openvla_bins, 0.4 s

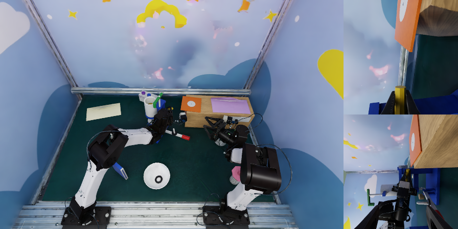R 180 44 872, -70 -53 47, 0 67 75, 66. L -12 -32 976, 25 -60 76, 7 79 60, 14. Camera 880, 2 -63 -77

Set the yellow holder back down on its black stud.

128 128 128 128 128 128 180 128 128 128 128 128 128 0
